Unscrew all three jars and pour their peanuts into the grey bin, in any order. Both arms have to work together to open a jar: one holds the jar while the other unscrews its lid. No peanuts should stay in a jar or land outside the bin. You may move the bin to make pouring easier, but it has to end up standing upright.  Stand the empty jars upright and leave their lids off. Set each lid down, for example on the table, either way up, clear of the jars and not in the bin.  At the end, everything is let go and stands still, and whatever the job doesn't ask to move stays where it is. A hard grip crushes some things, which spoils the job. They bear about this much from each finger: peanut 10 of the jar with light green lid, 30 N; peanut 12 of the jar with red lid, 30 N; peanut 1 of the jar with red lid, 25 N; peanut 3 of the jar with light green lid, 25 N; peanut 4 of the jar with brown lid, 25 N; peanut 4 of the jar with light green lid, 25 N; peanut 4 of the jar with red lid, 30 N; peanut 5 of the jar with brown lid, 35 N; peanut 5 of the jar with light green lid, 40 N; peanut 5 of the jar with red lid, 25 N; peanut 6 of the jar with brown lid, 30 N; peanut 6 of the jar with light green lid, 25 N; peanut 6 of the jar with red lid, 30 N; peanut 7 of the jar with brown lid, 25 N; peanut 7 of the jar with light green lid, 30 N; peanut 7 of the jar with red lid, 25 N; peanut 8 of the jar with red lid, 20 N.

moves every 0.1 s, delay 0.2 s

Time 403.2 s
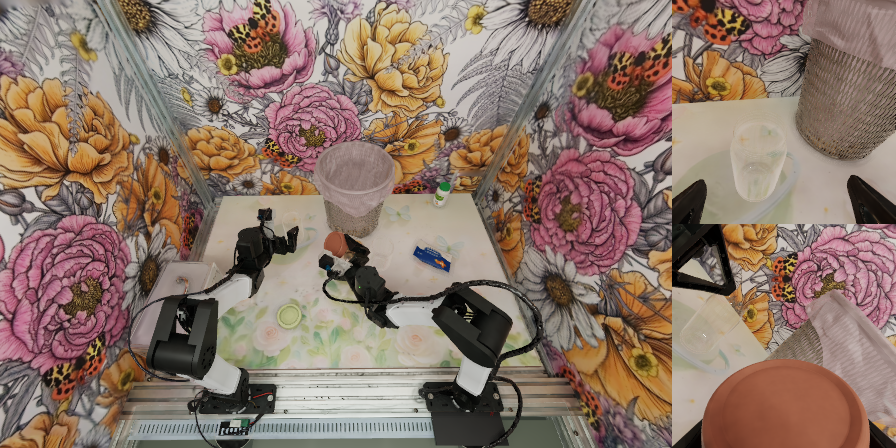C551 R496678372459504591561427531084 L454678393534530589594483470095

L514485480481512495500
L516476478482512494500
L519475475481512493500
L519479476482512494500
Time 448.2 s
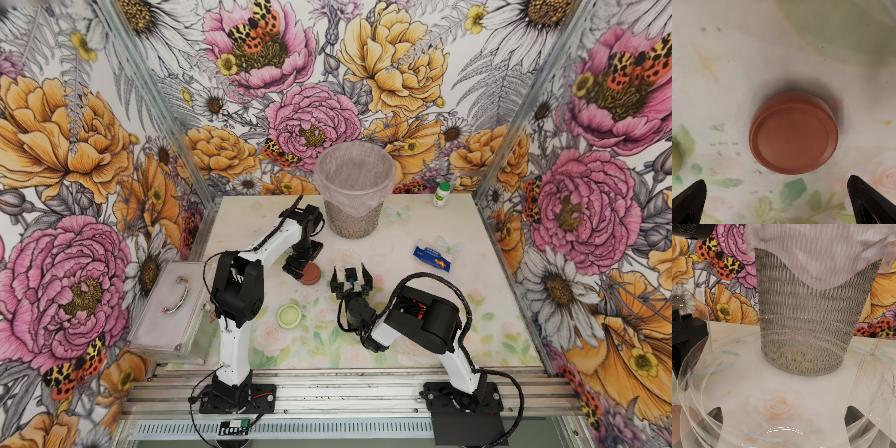C551 R505700366490500600599494510083 L469709370499600499551502586095

R495530494497496501490
R495529494498496501490
R494525495499496502490
R494520495500496503490
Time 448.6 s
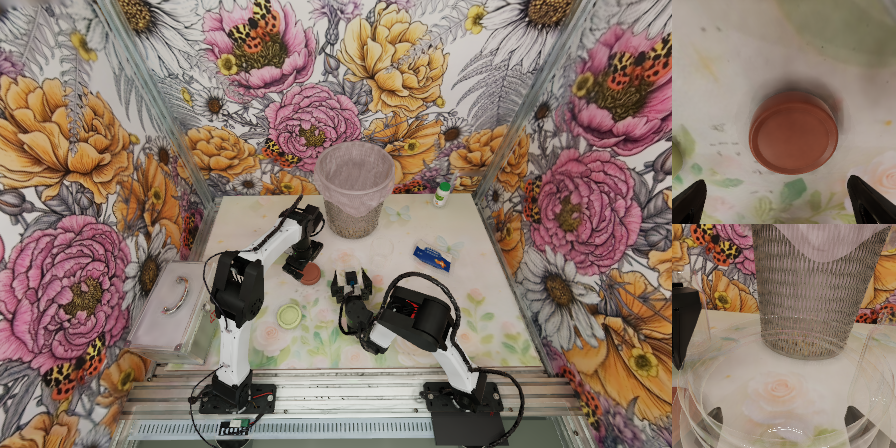C551 R505706365491504599599493510083 L469709370499600499551502586095

R494518495500496504490
R493516495501496504490
R493515496501496504490
R493513496501496504490
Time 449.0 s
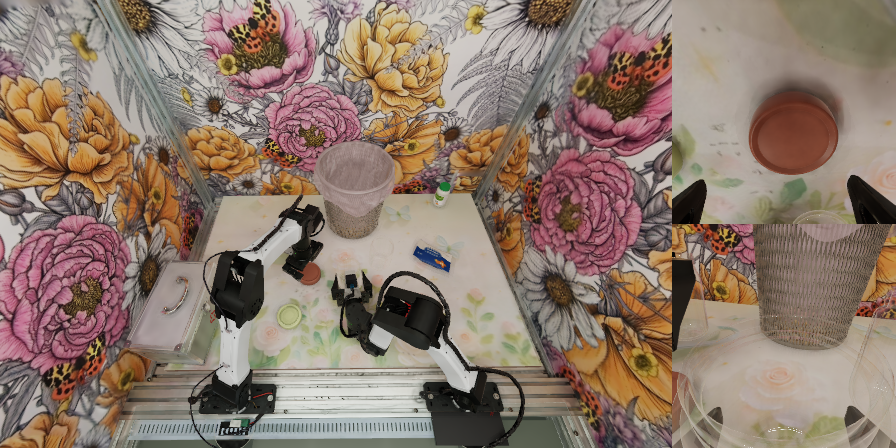C551 R505710365491505599599493510083 L469709370499600499551502586095

R493510495500496504490
R493508495500496504490
R493508496500496503490
R493508495500496503490
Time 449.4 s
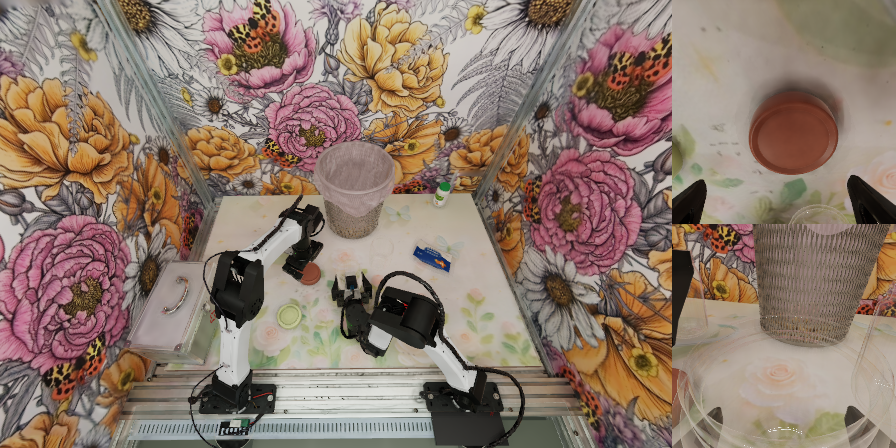C551 R505711365491504599599494510083 L469709370499600499551502586095

R493508495500496503490
R493508495500496503490
R493508496500496503490
R493508496500496503490
R494508496500497503490
R494507497500497502490
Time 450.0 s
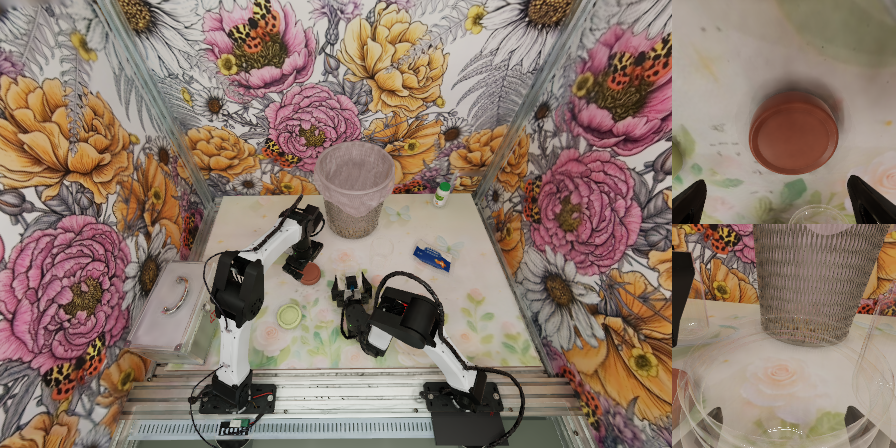C551 R505712365490504599599494510083 L469709370499600499551502586095

R495507497500497502490
R495507497500497502490
R495508497500497502490
R495508497500497502490
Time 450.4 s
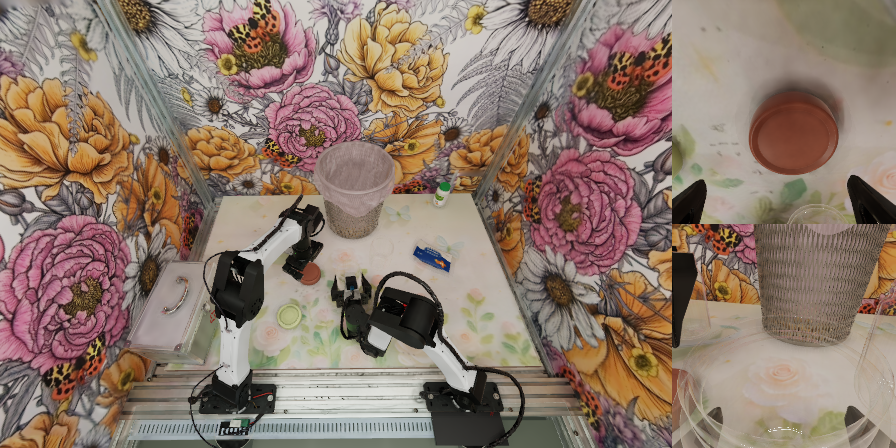C551 R505712365490504599599495510083 L469709370499600499551502586095

R495508497500497502490
R496507497500497502490
R496507497500497502490
R496505497500497501490
R496505497500497501490
R496505497500497501490
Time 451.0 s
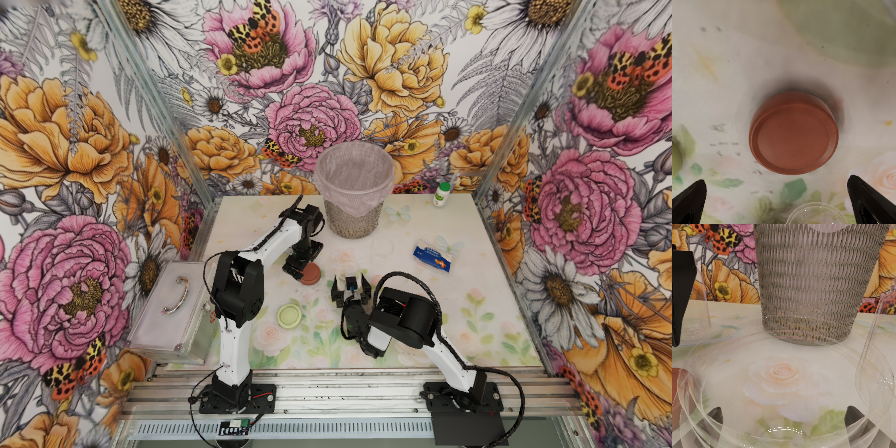C551 R504712364490504599599496510083 L469709370499600499551502586095

R496505497500497501490
R496505497500497501490
R496505497500497501490
R496505497
R497505498
R498505498
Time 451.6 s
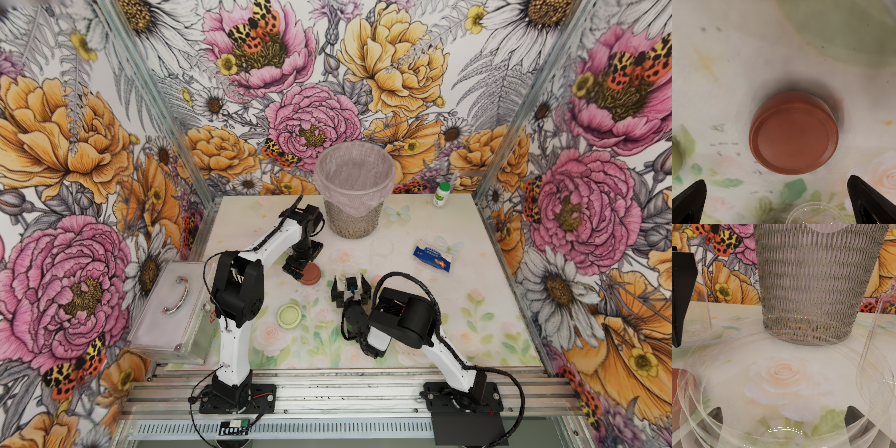C551 R504712364490503599599497510083 L469709370499600499551502586095

R498504499
R498505499
R498505499499498498514
R498505499499498498513
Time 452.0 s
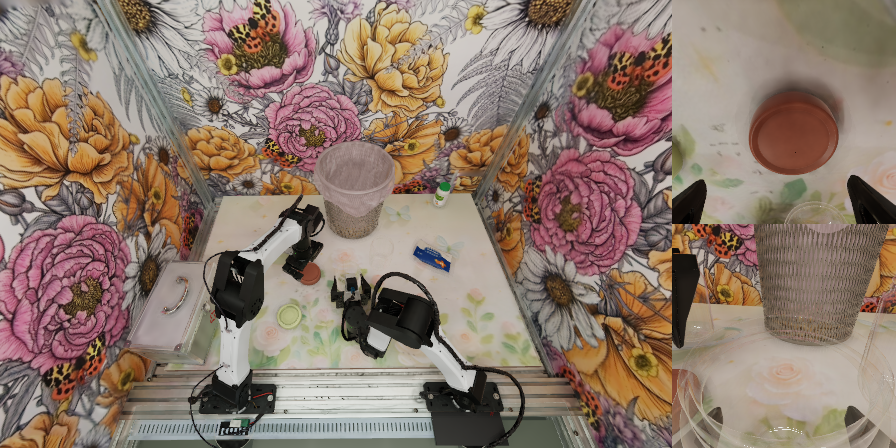C551 R504712364489503599599498511084 L469709370499600499551502586095

R499505499499498498511
R500505499
R502502492
R503499485497500498500
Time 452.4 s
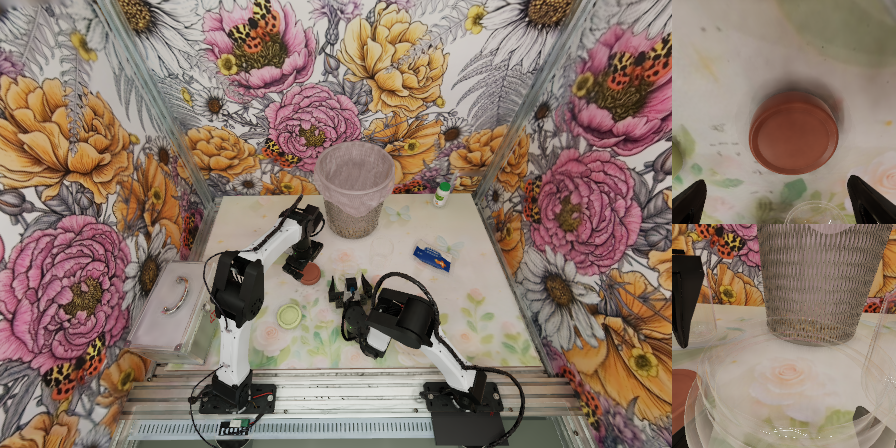C551 R503712364488503599599498512095 L469709370499600499551502586095

R505495474496500497500
R508490471496501498500
R508489475496502497500
R510494480495503495500
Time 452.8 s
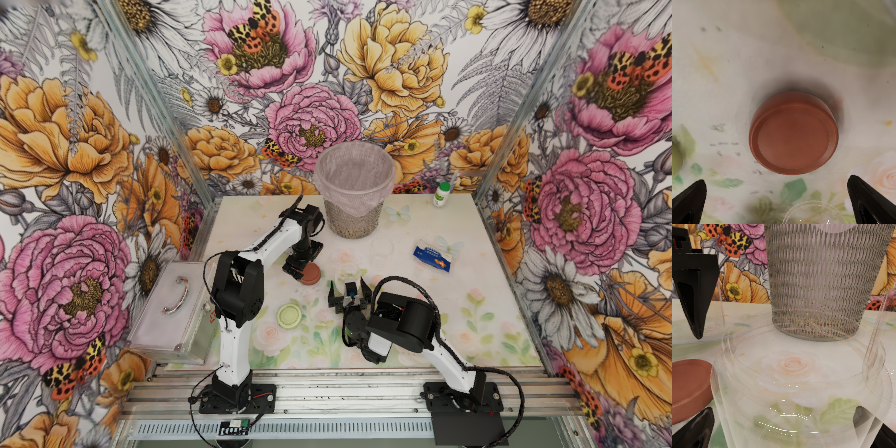C551 R502710357485503599599500515095 L469709370499600499551502586095

R512501484494503493500
R513505486494504491500
R513506488495503491500
R512507490495503491500
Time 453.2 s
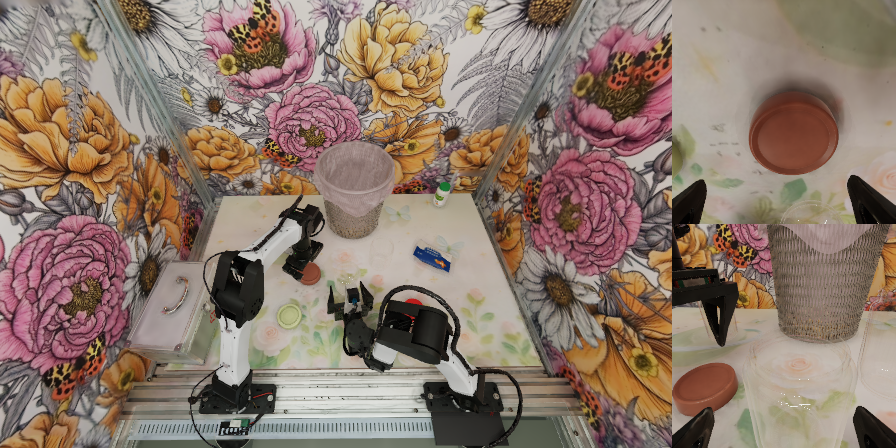C551 R502705351484504599599503516095 L469709370499600499551502586095

R512508494496503491500
R511506494496503492500
R511506493496503492500
R511505491496503492500
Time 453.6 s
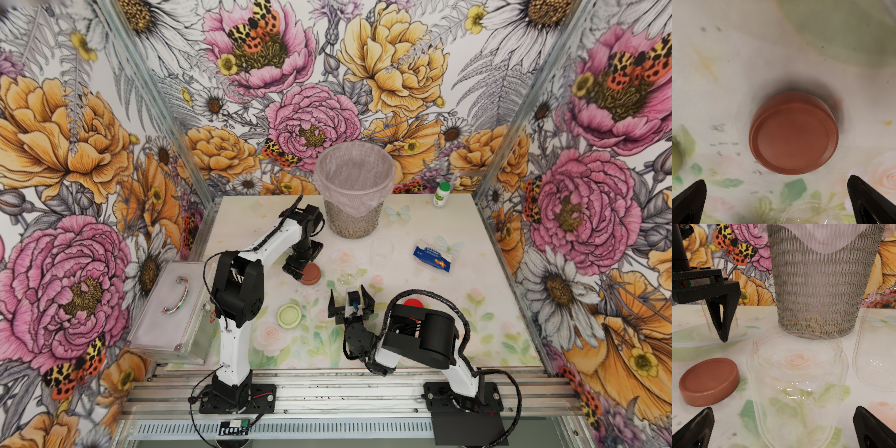C551 R503705349485506599599503515095 L469709370499600499551502586095

R511504492496503492500
R511506495496503491500
R512508498497503491500
R512509499497503491500
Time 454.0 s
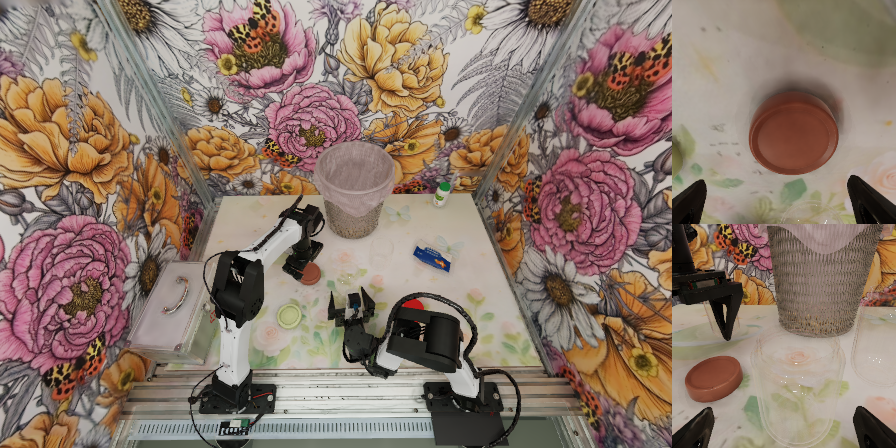C551 R502704346485507599599504515095 L469709370499600499551502586095

R511509499497502491500
R511509499497502491500
R510509499497502491500
R510508499498502492500
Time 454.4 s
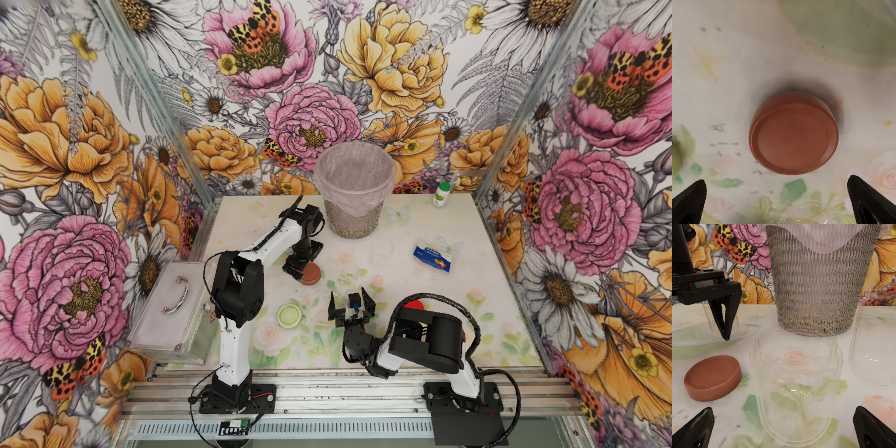C551 R503704346485507599599503515095 L469709370499600499551502586095

R510507499498502492500
R510507499498502492500
R510507499498502492500
R510507499498502492500
R510507499498502492500
R508506500498502493500
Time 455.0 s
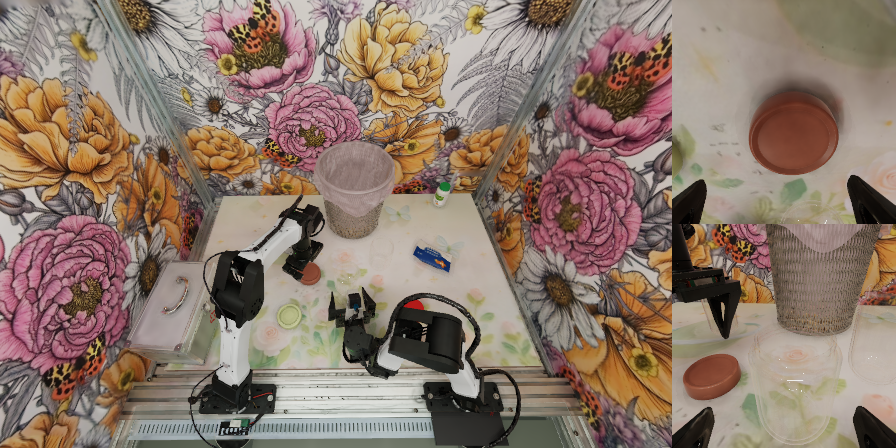C551 R503705346485508599599503514095 L469709370499600499551502586095

R505504500498501494500
R503503500499501496500
R503504500499501496500
R503504500499501497500
